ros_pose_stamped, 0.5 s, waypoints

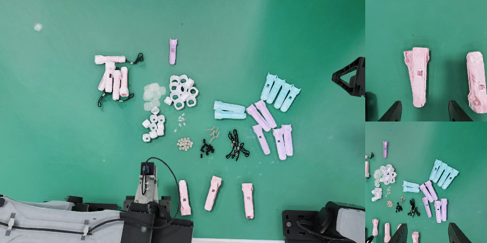R 283 -274 281, 42 36 -83, 6 -93 -37, 48. L 39 121 62, 32 -1 -95, 2 -100 2, 55. Camera 17 39 819, 30 2 -95, 3 -100 -1
right_pose: {position: {x: 0.2830, y: -0.2738, z: 0.2814}, orientation: {x: -0.957, y: 0.014, z: -0.216, w: 0.191}}
right_gripper: {position: 0.0477}
left_pose: {position: {x: 0.0388, y: 0.1213, z: 0.0617}, orientation: {x: 0.986, y: 0.014, z: 0.164, w: 0.007}}
left_gripper: {position: 0.0547}

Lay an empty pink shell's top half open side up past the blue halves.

right_pose: {position: {x: 0.2831, y: -0.2738, z: 0.2812}, orientation: {x: -0.957, y: 0.014, z: -0.216, w: 0.191}}
right_gripper: {position: 0.0464}
left_pose: {position: {x: 0.0383, y: 0.1308, z: 0.0367}, orientation: {x: 0.992, y: -0.007, z: 0.129, w: -0.007}}
left_gripper: {position: 0.0549}
